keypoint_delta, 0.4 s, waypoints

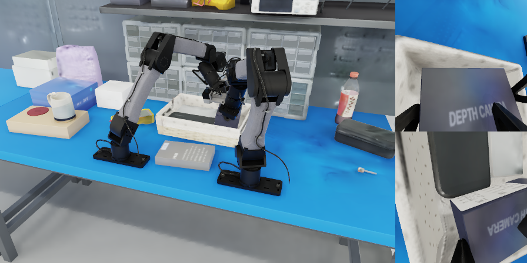R 110 540 1091, -15 88 45, 42 -35 84, 0. L 124 527 1202, 54 72 -43, -27 -34 -90, 88. Camera 635, 0 48 88, 100 0 0

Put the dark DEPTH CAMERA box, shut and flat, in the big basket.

R501494505504495514504493512 L502499496495495492498504497
